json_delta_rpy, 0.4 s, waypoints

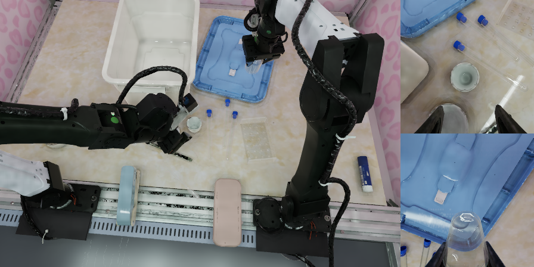R 419 -196 101, 15 4 -99, 25 -97 0, 44. L 195 2 66, 42 -47 -78, -75 -66 -1, 62. Camera -99 -71 704, 41 3 -91, 8 -100 0

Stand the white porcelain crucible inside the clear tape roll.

{"right": {"position": {"x": 0.3, "y": 0.7, "z": -25.6}, "rotation": {"roll": 0.0, "pitch": 0.0, "yaw": 0.1}, "grip": 0.00}, "left": {"position": {"x": 25.7, "y": -20.4, "z": -12.4}, "rotation": {"roll": -0.1, "pitch": 0.0, "yaw": 0.1}, "grip": 0.64}}
